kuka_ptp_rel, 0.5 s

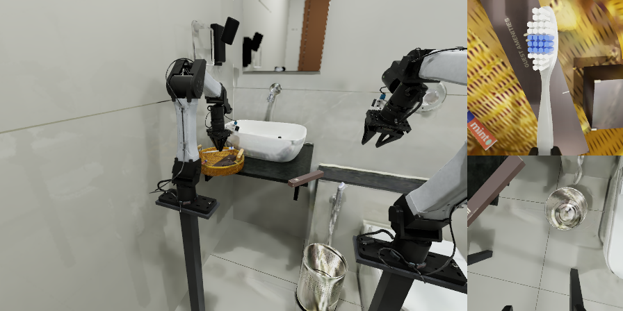R joints 14 63 70 -72 -7 8, 228 -230 225, 37 22 -90, 17 -97 -17, 39. L joints 5 96 73 -65 2 32, 303 332 98, 3 -3 -100, -45 -89 1, 9. Camera -502 -73 429, 86 36 -38, 39 -92 0

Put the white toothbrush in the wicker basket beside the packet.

R: GRIP(39.9)
L: PTP_REL {A1 4.22, A2 2.08, A3 -6.94, A4 9.89, A5 -1.97, A6 -6.90}
L: GRIP(6.6)
